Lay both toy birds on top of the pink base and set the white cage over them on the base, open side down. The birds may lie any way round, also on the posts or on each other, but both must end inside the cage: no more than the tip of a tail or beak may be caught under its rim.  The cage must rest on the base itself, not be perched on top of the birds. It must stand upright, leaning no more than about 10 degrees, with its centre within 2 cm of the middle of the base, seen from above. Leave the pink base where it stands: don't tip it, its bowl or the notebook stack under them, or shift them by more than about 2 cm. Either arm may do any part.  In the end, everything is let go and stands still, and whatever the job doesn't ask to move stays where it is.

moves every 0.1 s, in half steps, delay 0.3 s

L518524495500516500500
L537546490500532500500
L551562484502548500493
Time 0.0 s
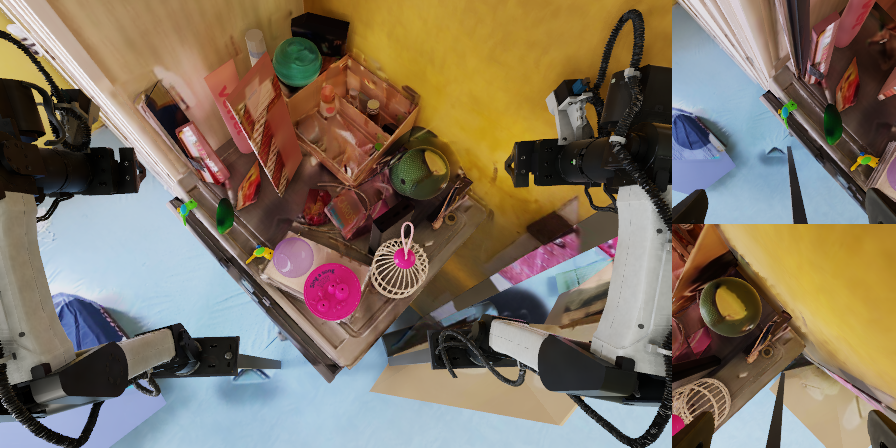C568 R580639332496587549600501507094 L405641327499588547600499504094

L563552485508558498493
L568546491514562499492
L570546493514564497500
L572550493514564497494
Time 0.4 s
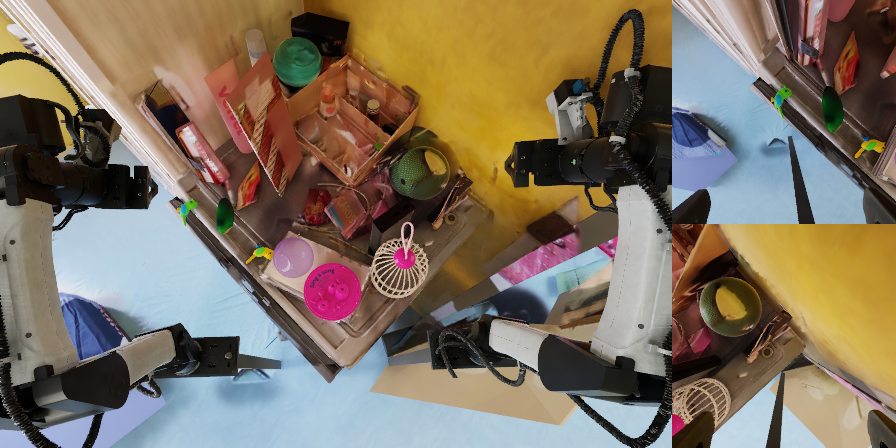C568 R580639332496587549600501507094 L409652324505591541599499490088

L570550495514564497500
L570550493514566495495
L570548493514564495500
L570550491512564495495
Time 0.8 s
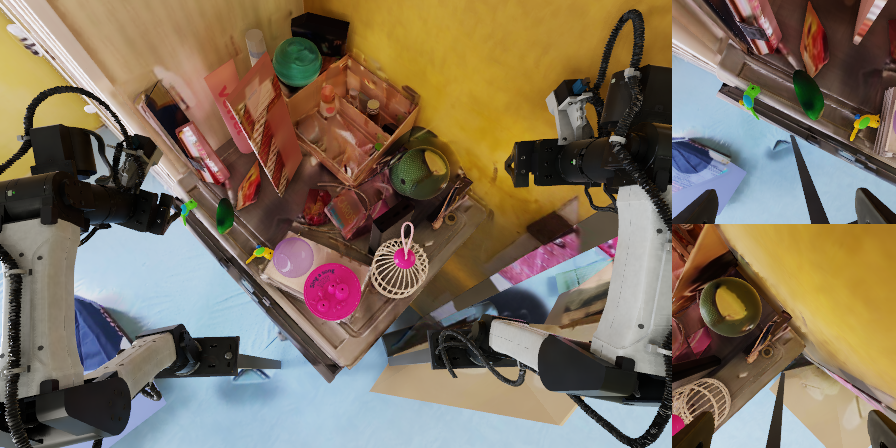C568 R580639332496587549600501507094 L417662321515591538594498466081

L573550489512564495500
L571550489512564493494
L571552487512564493500
L571554487510564490494
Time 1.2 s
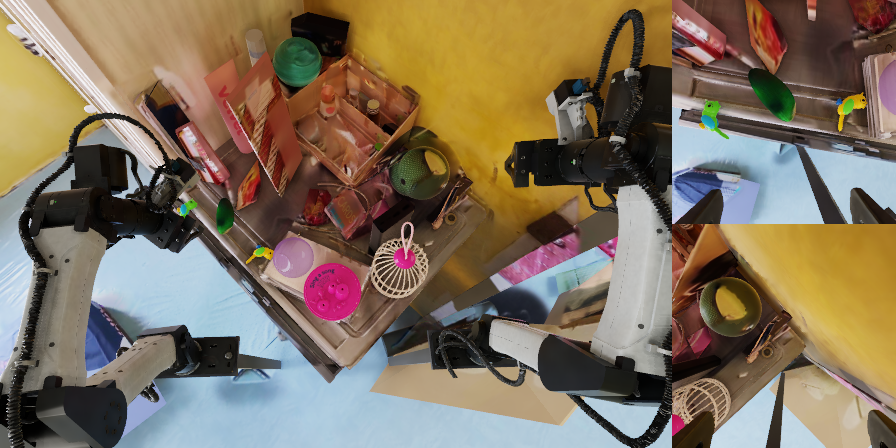C568 R580639332496587549600501507094 L426673318526591532580498440075

L571556485508564490500
L569560487506562490494
L565558489506558490500
L550540494506544490500
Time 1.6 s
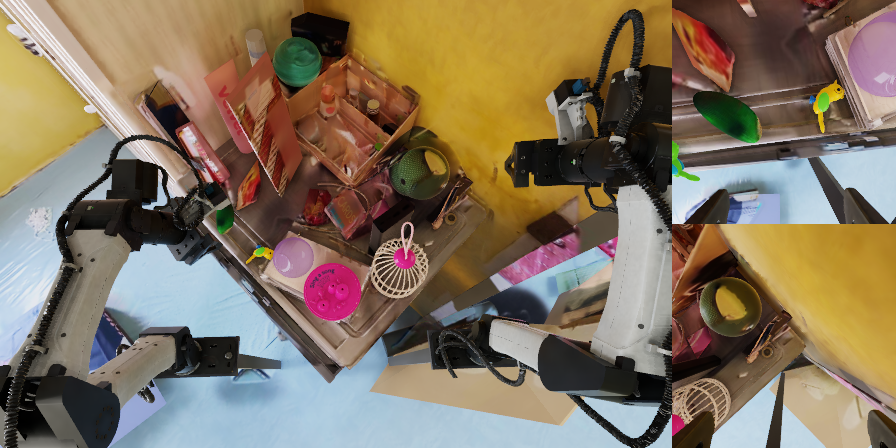C568 R580639332496587549600501507094 L434684315535590524559499419067

L542532498506530490500
L538528500506520490500
L536532498502516490500
L532530495500512490500
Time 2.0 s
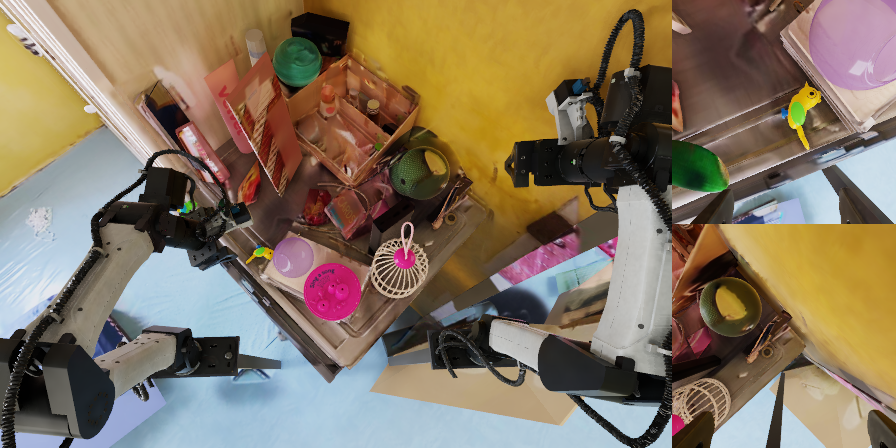C568 R580639332496587549600501507094 L441694314540590516537500407063

L530522497500508490500
L528516495500508490500
L526514495498506490500
L524516493496504492500
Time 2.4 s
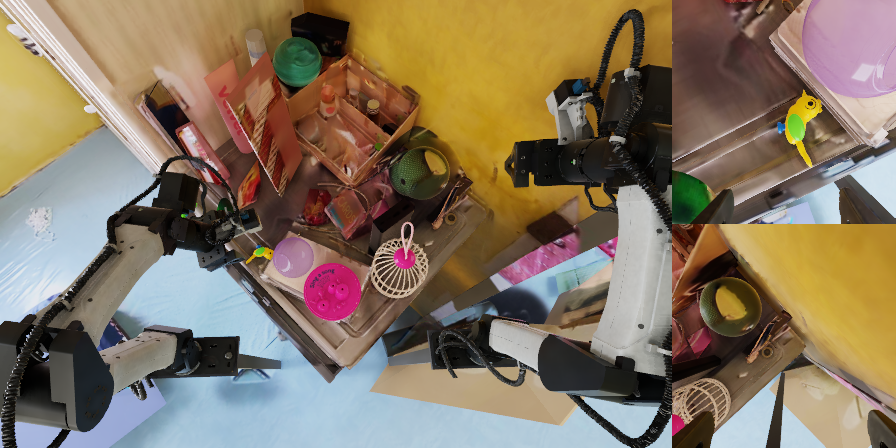C568 R580639332496587549600501507094 L444699314541590515532501405063

L522516491494504492500
L522516491494504492500
L518512491494502492500
L517506489494502492500
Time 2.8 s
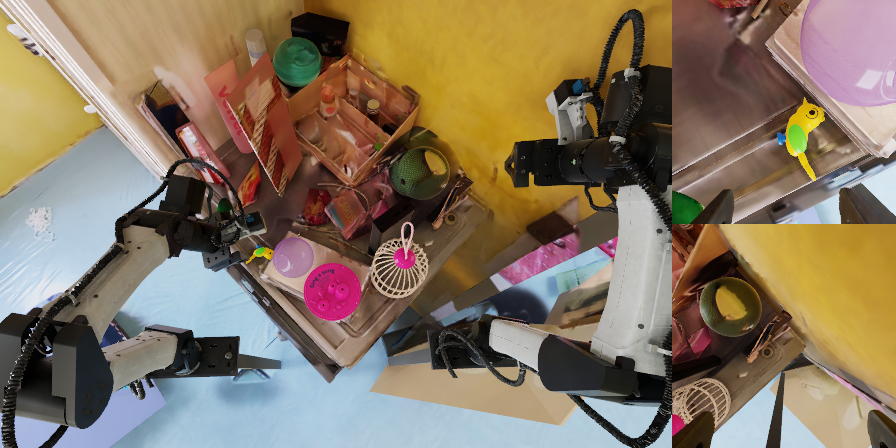C568 R580639332496587549600501507094 L446702315542589516530503404063

L515502489494502492500
L513502489492500492500
L513502487492500492500
L513502487492502492500
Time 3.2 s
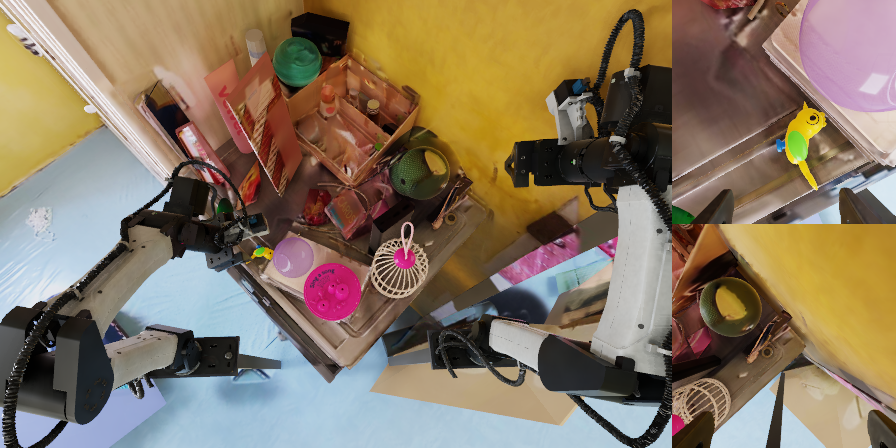C568 R580639332496587549600501507094 L447703315542589516529503404063

L513502487492502492500
L513502487492502492500
L513502487492502492500
L513502487492502492500
L513500487492500494500
L509500488494500496500
L506500490
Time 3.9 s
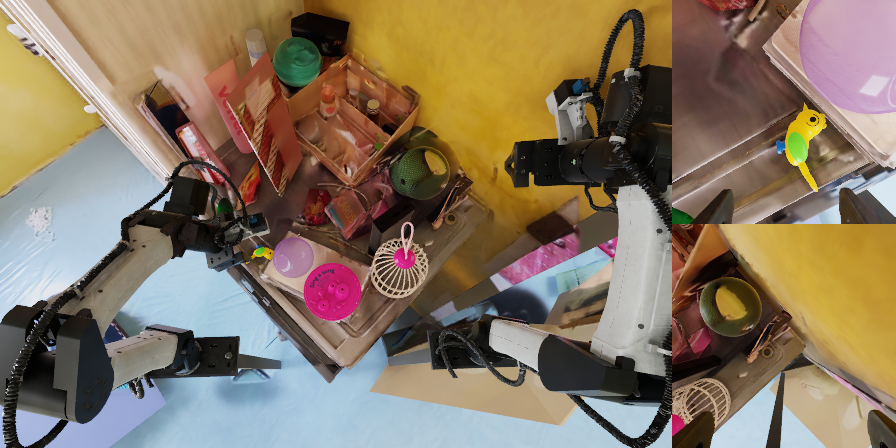C568 R580639332496587549600501507094 L447703315543589515529502404063

L504502490
L502502490
L502502492
L502500492
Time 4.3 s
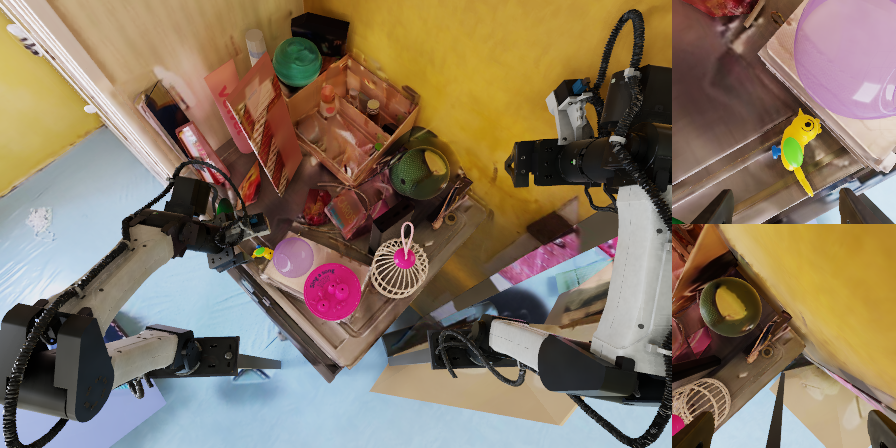C568 R580639332496587549600501507094 L448703315545588514529501404063

L502500492
L502500492
L502500492
L502500494
L502500494
L502500494
L500500496
L500500496
L508518496498504500500
L512532499
L516540499498506500500
L512524507
L511516515506502498500
L511514515506500498500
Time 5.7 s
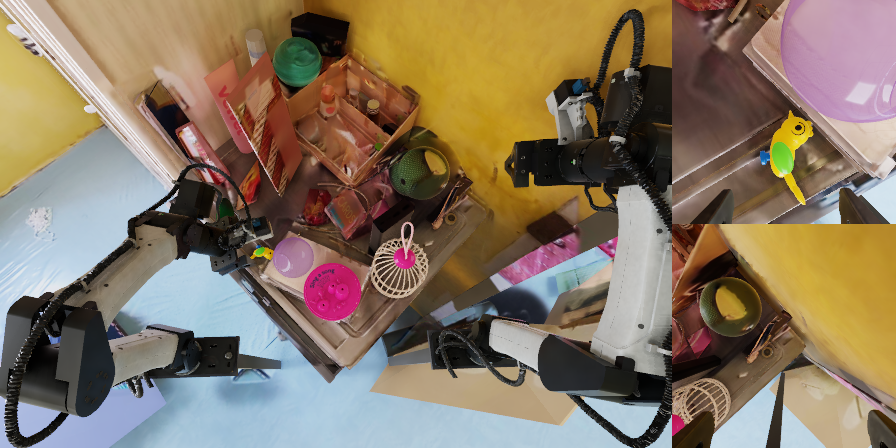C568 R580639332496587549600501507094 L450707312545589510527497404063

L510518510
L510518510
L507512512
L508512510
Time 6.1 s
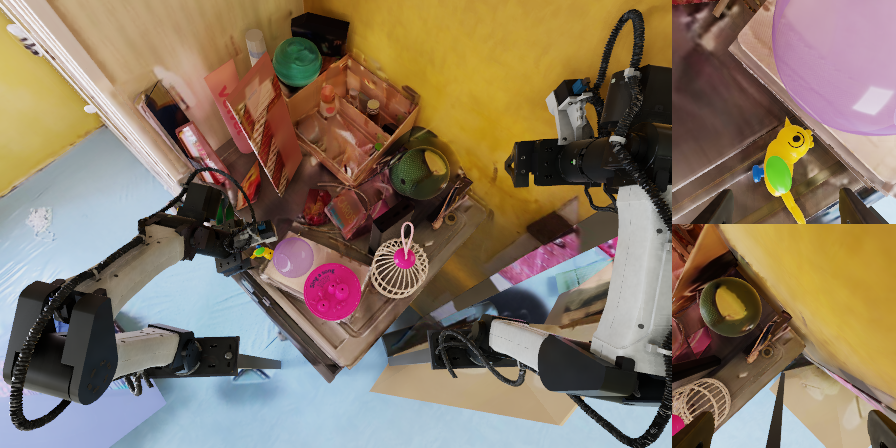C568 R580639332496587549600501507094 L451710313545589510526498403063

L508512510
L508514508
L504510508504500500460
L502506508504500500460
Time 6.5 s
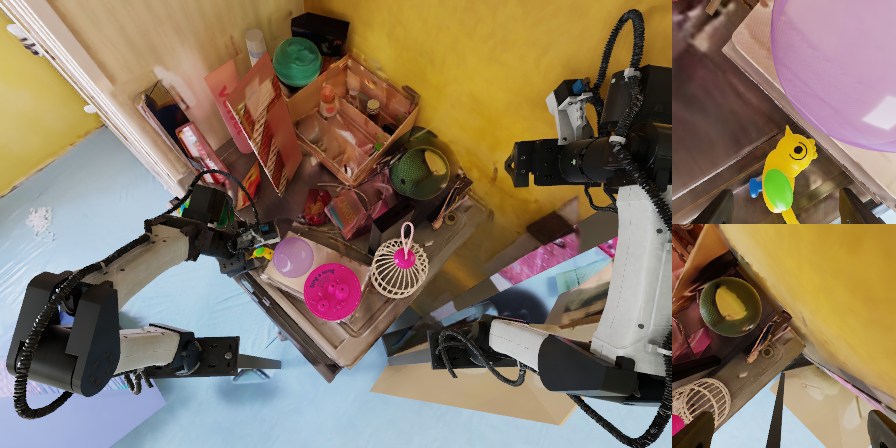C568 R580639332496587549600501507094 L452712314546588510526498403063

L500502508504500500460
L500502508504500500461
L500502506502500500461
L500502506502500500461
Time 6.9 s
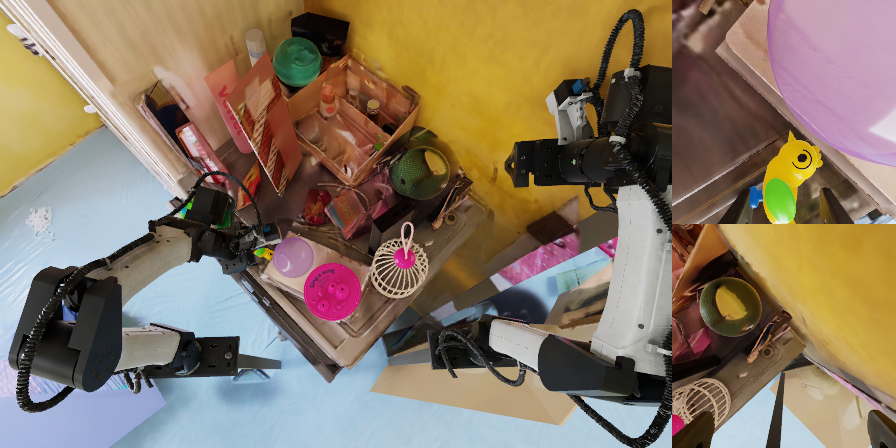C568 R580639332496587549600501507094 L453714314546588510526498403040

L500502506
L500502506
L500502506
L500502506
L500502504
L498502504
L498502504
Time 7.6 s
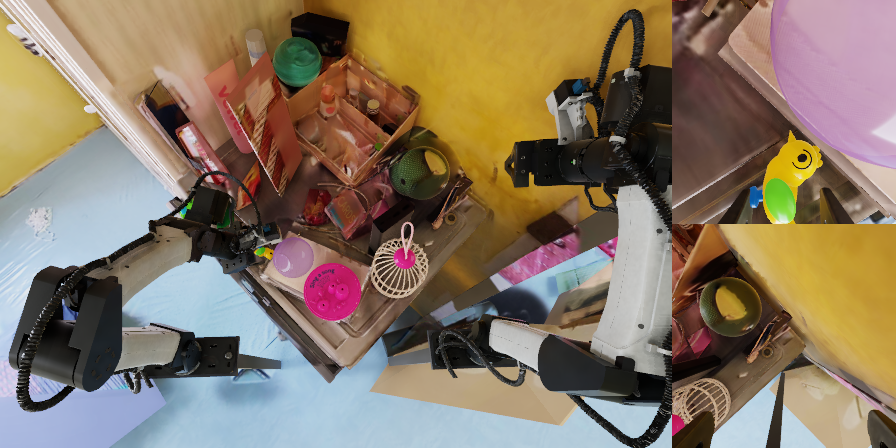C568 R580639332496587549600501507094 L453714314546588511525498403040

L498502504
hold
L498502502
L498502502
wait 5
L486466507
L475430513
L479384515502490502490
L485350513506482500490
L500340494502474502490
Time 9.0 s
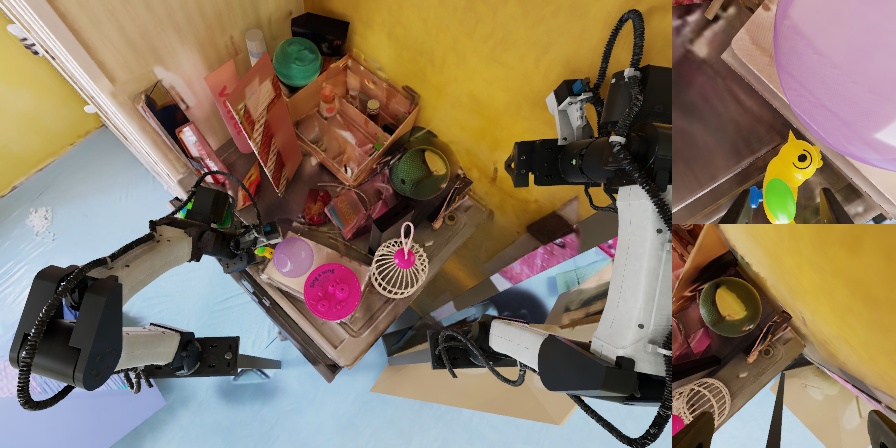C568 R580639332496587549600501507094 L452712315546588510526497403040

L505348474494464504490
L534378450488454503490
L557398433486448503490
L563434431488448503490
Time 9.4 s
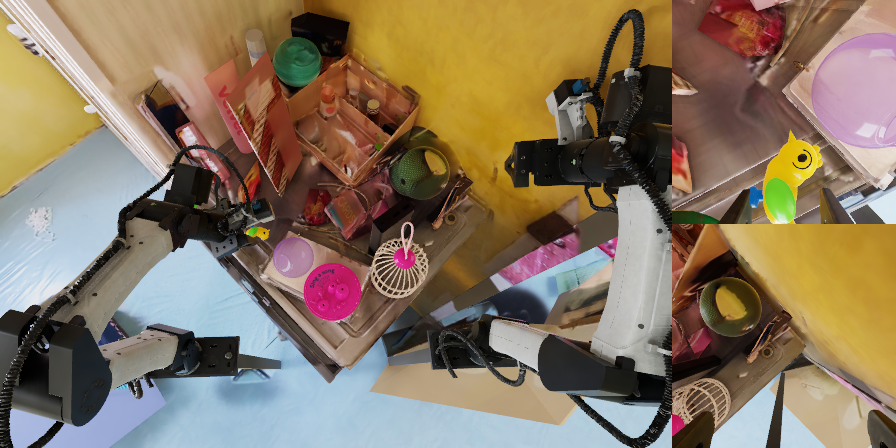C568 R580639332496587549600501507094 L453692320547586520533504406040

L554454448492446504490
L548466466498444504490
L527466487502452502490
L532462493506454498490
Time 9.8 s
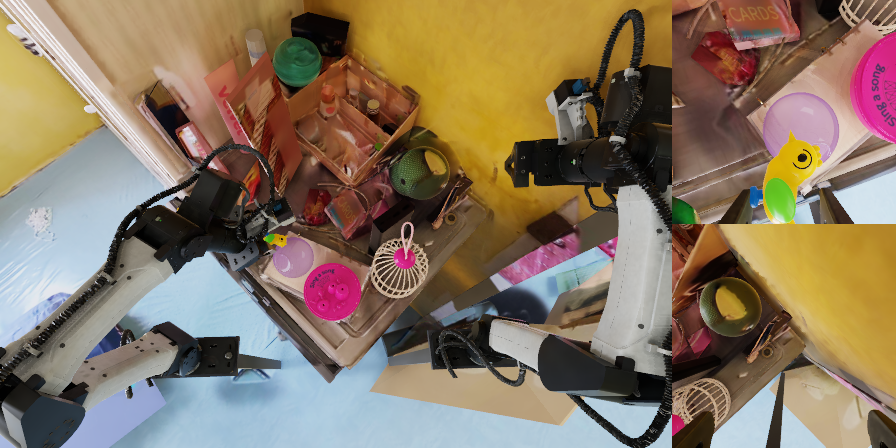C568 R580639332496587549600501507094 L466679308543588521545499411040

L540462492508454498490
L559464481508456498490
L545464490510464496490
L540462498510458496490
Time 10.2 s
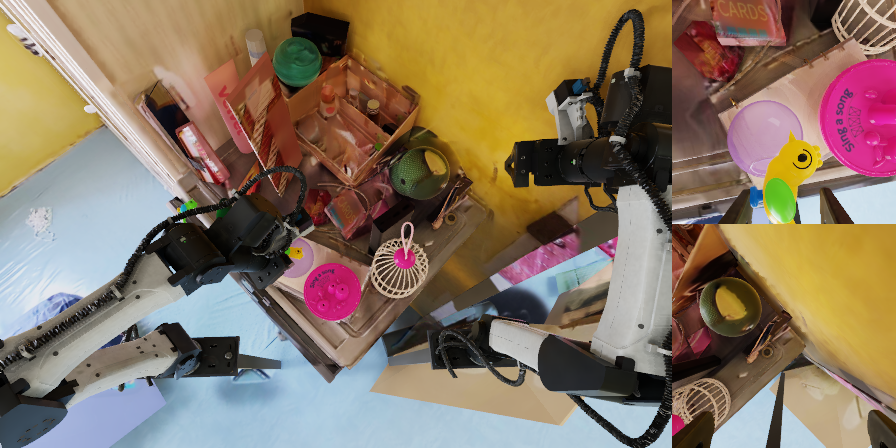C568 R580639332496587549600501507094 L474679302537590524559498419040

L546460494510456496490
L559458487510458496490
L543464490510466496490
L526474499510468496490
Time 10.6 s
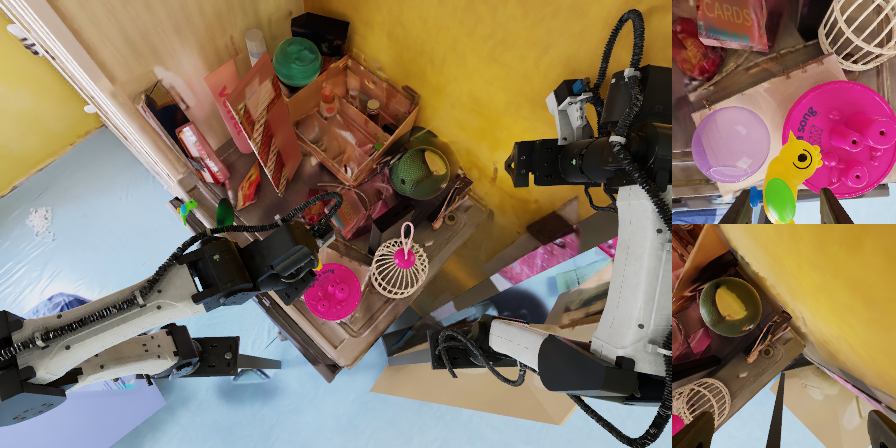C568 R580639332496587549600501507094 L483678296532590528568499427040

L518482505510472496490
L522484503510478496490
L522482501510482496490
L522478505512484495490
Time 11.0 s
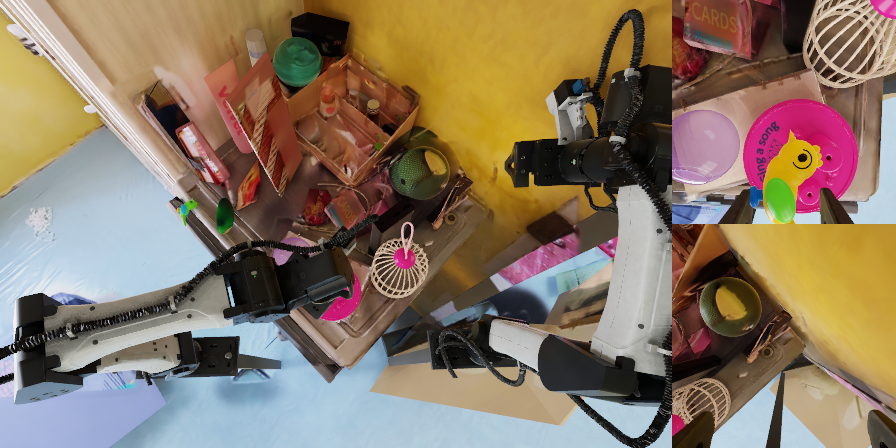C568 R580639332496587549600501507094 L492677291528590532576499435040

L520474509512486495490
L518474511512486495490
L520472511512488493490
L520472511512490493490
